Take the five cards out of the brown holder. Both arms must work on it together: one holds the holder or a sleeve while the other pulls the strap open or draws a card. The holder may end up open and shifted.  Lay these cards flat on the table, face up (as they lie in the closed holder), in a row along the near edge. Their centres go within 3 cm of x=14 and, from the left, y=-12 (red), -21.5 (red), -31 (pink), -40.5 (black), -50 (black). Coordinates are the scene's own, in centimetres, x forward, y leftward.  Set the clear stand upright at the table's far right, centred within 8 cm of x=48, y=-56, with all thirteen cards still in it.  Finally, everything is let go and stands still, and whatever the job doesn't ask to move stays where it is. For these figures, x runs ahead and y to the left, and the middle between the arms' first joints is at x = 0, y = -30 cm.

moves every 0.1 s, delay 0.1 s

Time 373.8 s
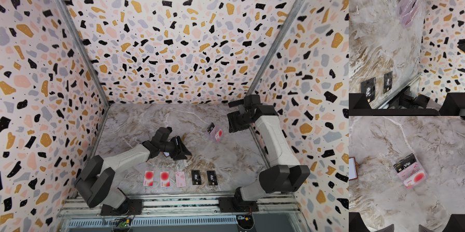C549 R586665366483588545595502532040 L524681335586548518547412510039

hold
hold
hold
hold
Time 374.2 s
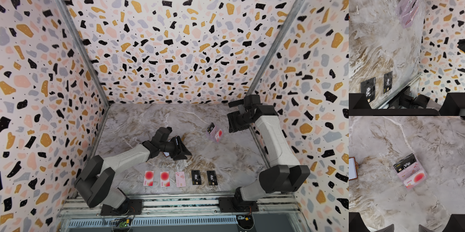C549 R586665366483588545595502532040 L524681335586548518547412510039

done
